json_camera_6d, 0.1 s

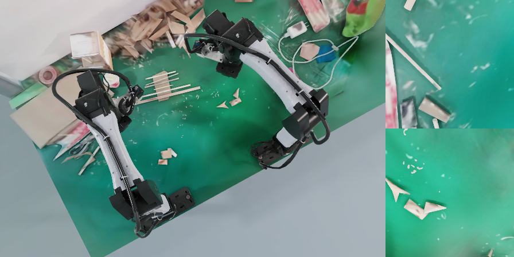R 111 -187 1058, 1 11 99, 35 -93 10, 40. L -226 -24 1060, 3 13 99, 73 68 -11, 39. Camera 1225, 0 -10 -99
{"right": {"position": [0.111, -0.187, 1.058], "rotation": [-0.937, -0.347, 0.045, 0.350, -0.932, 0.099], "gripper": 0.040}, "left": {"position": [-0.226, -0.024, 1.060], "rotation": [0.687, -0.723, 0.071, 0.726, 0.678, -0.114], "gripper": 0.039}}

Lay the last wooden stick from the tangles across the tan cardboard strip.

{"right": {"position": [0.111, -0.187, 1.058], "rotation": [-0.937, -0.347, 0.045, 0.350, -0.932, 0.099], "gripper": 0.040}, "left": {"position": [-0.230, -0.009, 1.044], "rotation": [0.656, -0.750, 0.089, 0.755, 0.651, -0.085], "gripper": 0.040}}
